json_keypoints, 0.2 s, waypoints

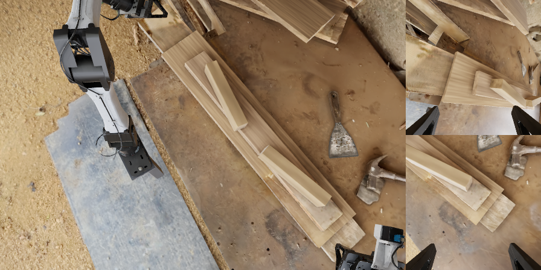R 376 -249 242, 24 41 -88, 74 -67 -11, 86. L 265 576 206, 66 -30 -69, 34 -70 62, 88. Camera 106 5 1004, 12 22 -97, 87 -49 0
{"right": {"points": [346.9, -297.8, 347.5, 336.5, -213.6, 247.3, 415.0, -284.4, 236.1]}, "left": {"points": [185.9, 611.6, 289.2, 283.1, 538.0, 239.7, 246.4, 614.3, 172.4]}}

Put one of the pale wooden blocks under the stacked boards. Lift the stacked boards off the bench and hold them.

{"right": {"points": [383.8, -258.1, 313.4, 348.3, -169.5, 223.6, 448.0, -203.7, 212.8]}, "left": {"points": [162.2, 684.2, 237.6, 272.8, 614.4, 222.5, 250.2, 680.3, 139.8]}}
